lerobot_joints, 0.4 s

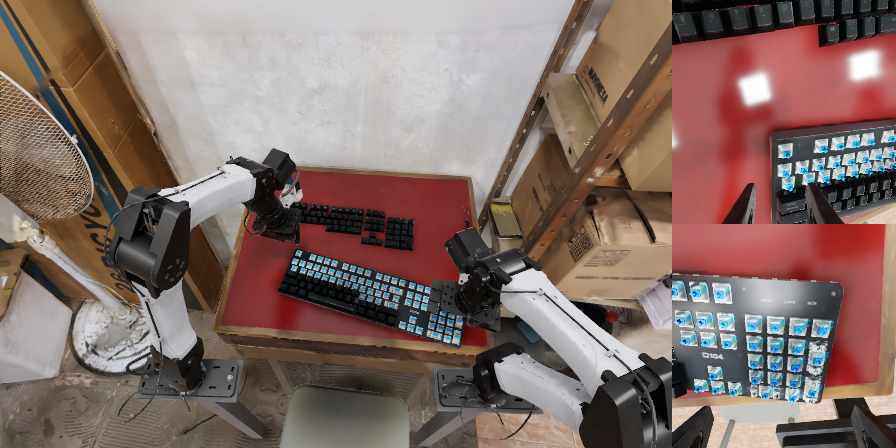R joints 23 55 36 -64 -2 37, 134 -244 77, 9 9 -99, -24 -96 -11, 95. L joints -25 105 76 -54 12 -11, 314 125 77, 2 -24 -97, -26 -94 23, 36. Camera -198 -19 881, 57 4 -82, 4 -100 -2
{"right_j1.pos": 23.1, "right_j2.pos": 54.9, "right_j3.pos": 35.8, "right_j4.pos": -63.9, "right_j5.pos": -2.4, "right_j6.pos": 37.4, "right_grip.pos": 100, "left_j1.pos": -24.9, "left_j2.pos": 105.3, "left_j3.pos": 76.3, "left_j4.pos": -54.0, "left_j5.pos": 12.2, "left_j6.pos": -10.7, "left_grip.pos": 38}

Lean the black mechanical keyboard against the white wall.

{"right_j1.pos": 22.6, "right_j2.pos": 55.7, "right_j3.pos": 32.9, "right_j4.pos": -60.7, "right_j5.pos": -3.5, "right_j6.pos": 38.2, "right_grip.pos": 100, "left_j1.pos": -25.4, "left_j2.pos": 108.0, "left_j3.pos": 75.5, "left_j4.pos": -52.7, "left_j5.pos": 14.4, "left_j6.pos": -10.2, "left_grip.pos": 37}
